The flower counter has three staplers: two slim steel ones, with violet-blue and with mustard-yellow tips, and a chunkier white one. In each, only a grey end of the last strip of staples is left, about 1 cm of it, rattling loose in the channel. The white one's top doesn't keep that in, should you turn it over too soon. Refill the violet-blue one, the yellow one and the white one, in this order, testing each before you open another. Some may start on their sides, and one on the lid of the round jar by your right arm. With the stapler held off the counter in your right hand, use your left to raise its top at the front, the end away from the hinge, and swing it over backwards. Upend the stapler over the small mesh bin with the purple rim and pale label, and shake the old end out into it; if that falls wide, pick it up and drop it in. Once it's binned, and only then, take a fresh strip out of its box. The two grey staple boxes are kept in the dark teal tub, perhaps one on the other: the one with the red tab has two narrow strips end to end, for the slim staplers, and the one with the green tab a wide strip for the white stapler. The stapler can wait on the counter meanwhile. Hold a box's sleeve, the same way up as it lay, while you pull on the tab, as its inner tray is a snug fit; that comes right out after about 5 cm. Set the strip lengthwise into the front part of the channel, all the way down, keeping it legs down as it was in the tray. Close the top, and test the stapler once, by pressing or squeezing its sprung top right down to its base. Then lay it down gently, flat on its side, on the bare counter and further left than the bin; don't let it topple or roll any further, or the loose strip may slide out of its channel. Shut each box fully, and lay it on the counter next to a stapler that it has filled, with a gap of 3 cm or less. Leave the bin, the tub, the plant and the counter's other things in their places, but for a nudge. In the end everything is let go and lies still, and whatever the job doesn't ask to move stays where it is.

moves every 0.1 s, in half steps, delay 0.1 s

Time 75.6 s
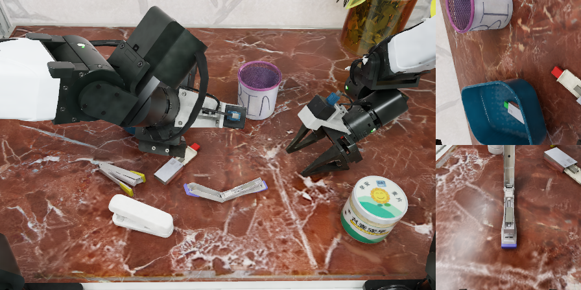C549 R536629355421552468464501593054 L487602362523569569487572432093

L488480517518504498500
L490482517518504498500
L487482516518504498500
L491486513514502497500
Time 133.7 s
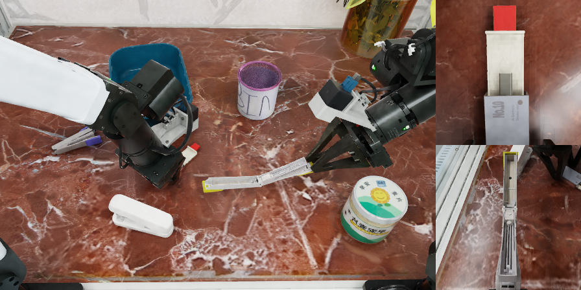C549 R535612339422558476478511597016 L478640356520595525578500437046

R449528468502490516490
R437542456500486516490
R452532467497492513490
R450532482497492513490 L500500500500498500495
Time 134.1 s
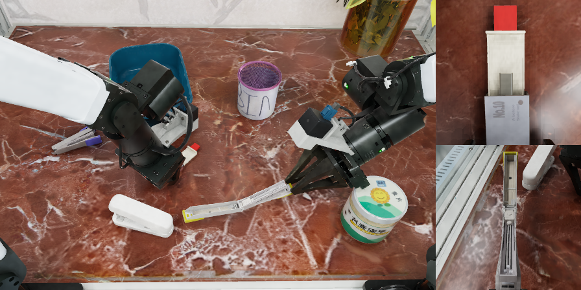C549 R527618332422555469467506594016 L478640356520595525578500437046

R442536492497492513490 L500500500500498500495
R430548483495486514490 L500500500500498500495
R450536484495492512490 L500500500500500500495
R450532496497494511490 L500500500500500500495
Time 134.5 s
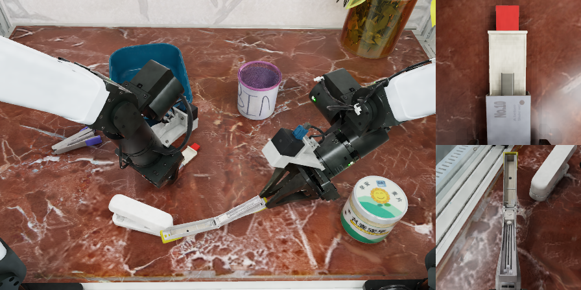C549 R518625331423552464460504592016 L478640356520595525578500438040

R443532504499494513490 L500500500500500500495
R431544503497488513490 L500500500500500500495
R447530503497492511490 L500500498500500500495
R468522510501498512490 L500500500500500500495
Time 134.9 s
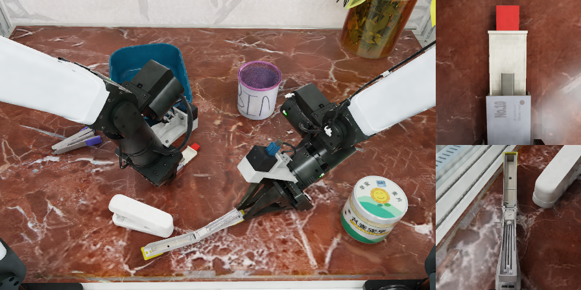C549 R510633331424550459454504589016 L478640356520595525578500438033

R485522508501500510490 L500500500500500500495
R494528500498500507490 L500500500500500500495
R500534492495500503490 L500500500500500500495
R502522491495500503490 L500500500500500500495
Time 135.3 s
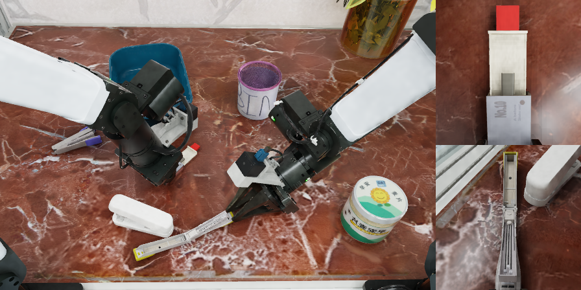C549 R506637333422547459453500588016 L478640356520595525578500438030

R506524490 L500500500500500500508
R510522489495502495490
R512520489494504493490
R514520488494504491490 L500478500
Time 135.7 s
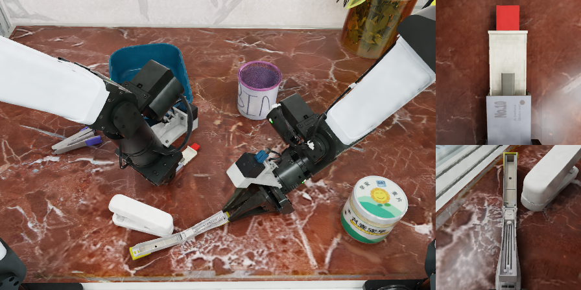C549 R505638333421545459453498588016 L478640356520595525578500438030

R515520486494504491490 L500454500
R517520485494504491490 L500446498492500508500
R517520485493504489490 L502440500485500514500
R516518488493502489523 L502446500476500518500
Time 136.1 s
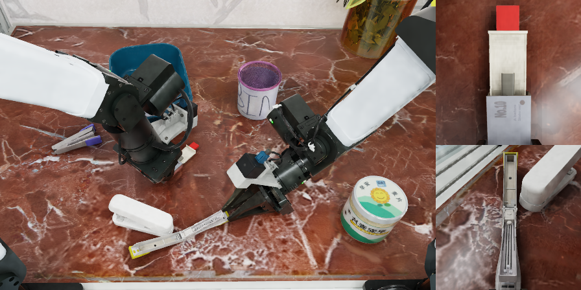C549 R505638333420544459453496588016 L478636356518596523578500438030

R512516491495502489523 L493464487467500525500
R512514491496502491519 L481478474460500531500
R505504497 L478480469459500533500
L478472469459500533500
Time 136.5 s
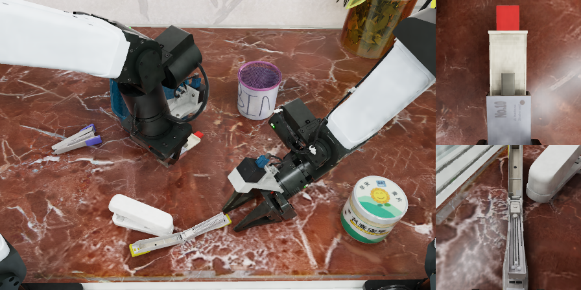C549 R507640332421546459454500589038 L479629358507599509579500438030

L478470469461502533500
R518492508 L475468467461502533500
R537482515 L474468463459502533500
R550468529 L474466463459502533500
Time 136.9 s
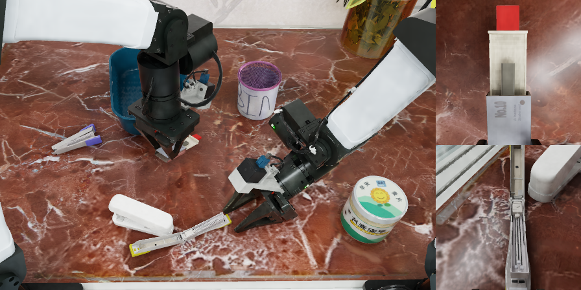C549 R509640332422546458454502589038 L479626358495600494579501438030

R553460540503500497500 L475466465460502531500
R537458534507496502500 L475470465466502527500
R520460532507494504500 L477476467474502519500
R510466531507494504500 L478480469483500513500
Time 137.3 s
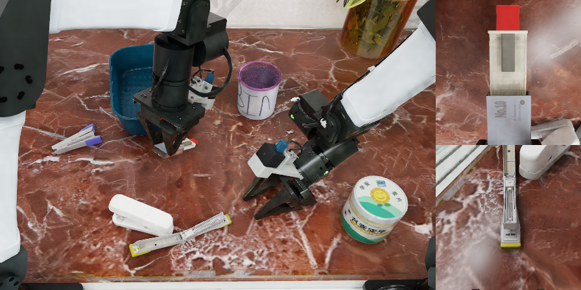C549 R516638337423549460456505590038 L479623357485597482578501438030

R501468537507496504500 L483484473488502509500
R500472539505498505500 L487484481491502506500
R500480533 L489486482491500506500
R501484529 L493486487493500504500
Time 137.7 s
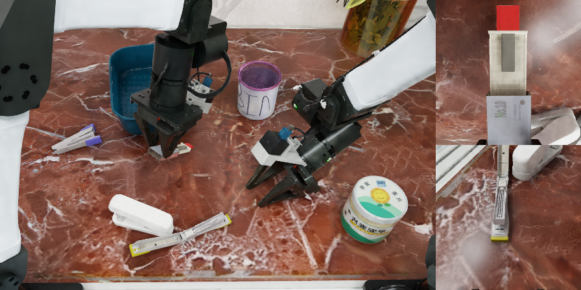C549 R517635341424550460455503589038 L477622355482596478578501438030

R500486525 L496490493
R499484527503500503500 L499496494
R497482530
R497484528
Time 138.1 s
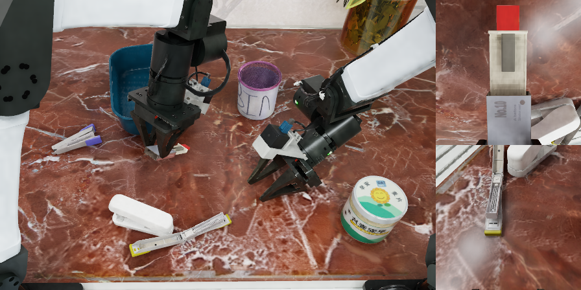C549 R518634344424551459454504589038 L476621354480595476578501438030

R495486522503500505500
R496488516501500506500
R495488514501500506500
R493486514503500505500
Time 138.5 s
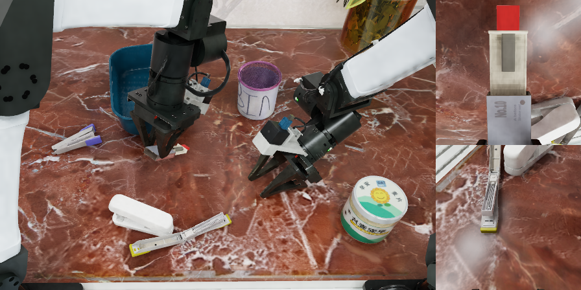C549 R518634345425551459454504589038 L476621353480595476578501438030

R494486516504502507500
R493488514504502507500
R496490509501502506500
R493490506
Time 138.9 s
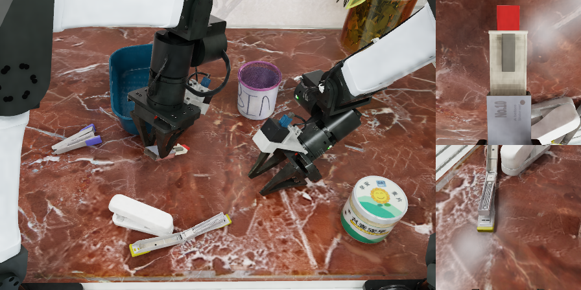C549 R518634346424551460455503589038 L476621353480595476578501438030

R495490503
R496492501
R496494501
R496496501
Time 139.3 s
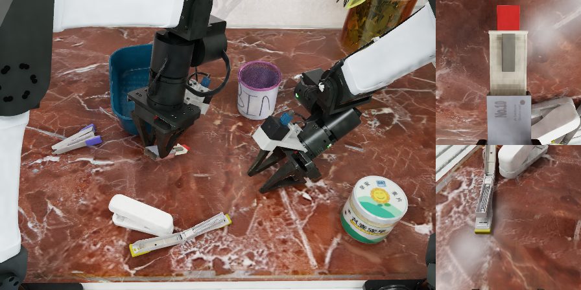C549 R518633347424550460455502589038 L476621353480595476578501438030

hold
hold
hold
hold
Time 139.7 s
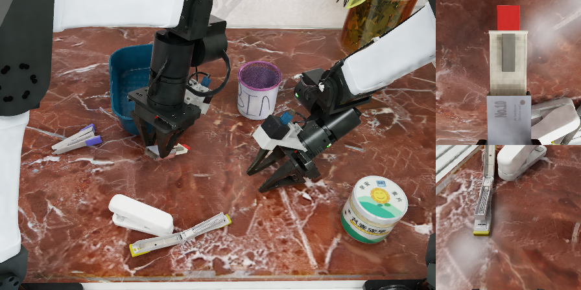C549 R517633347423550460455502589038 L476621354480595476578501438030

R501494529501500498500
R504490559503500495500
R506488573502500493500
R511502543498500490500
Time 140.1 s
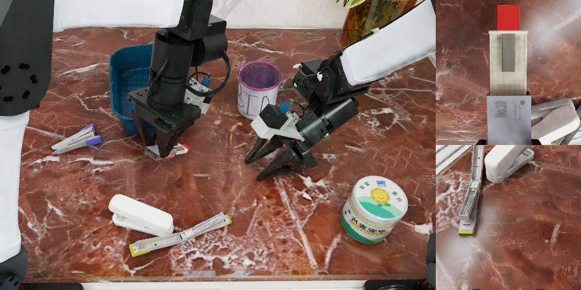C549 R516630354422550463456497590038 L476621354480595476578501438030

R515514502491498488500
R516522482489498488500 L500508502511500493500
R513522484491498490500 L503516503521500484500
R511522487493498489500 L506518507531500476500
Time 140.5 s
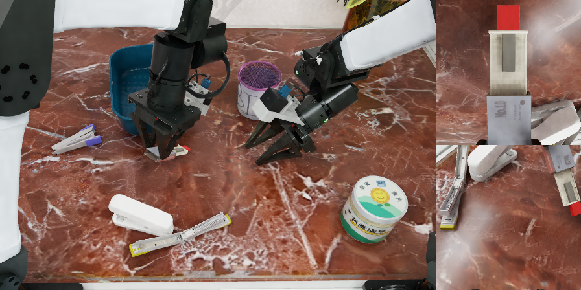C549 R517628359421550463456497590038 L475624352480595476578501438030

R511522487493496489500 L515506519541500467500
R510520489496498491500 L522500531547500464500
R507512494499498494500 L525504535548500463500
R504504499 L527508534547500464500
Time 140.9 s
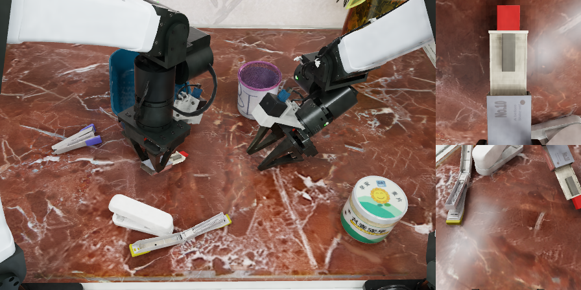C549 R518631357424552461456501590038 L474627351490599489578501438030

L528508536547500464500
L528504538548500463500
L531500540550500461500
L531498540550500461500
